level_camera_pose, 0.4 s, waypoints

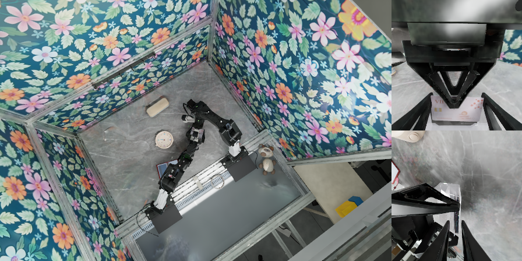R 10 1301 307, -10 94 -31, 26 33 91, 23. L 11 1310 293, 28 15 95, 96 1 -29, 85. Camera 1388, 0 98 21, 100 0 0
R503825327490594469526533591023 L503827323528515595596501471085

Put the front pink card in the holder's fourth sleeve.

R503823326489594469527533590023 L503824324527515595596501472081
